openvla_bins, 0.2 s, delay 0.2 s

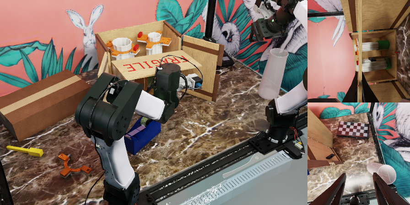R 376 -230 1137, -21 28 94, 94 -21 27, 63. L 33 -106 1061, -5 -55 83, -6 83 55, 6. Camera 797, 0 -78 -62

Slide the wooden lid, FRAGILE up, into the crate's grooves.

128 128 128 128 128 128 166 128 128 128 127 128 128 0
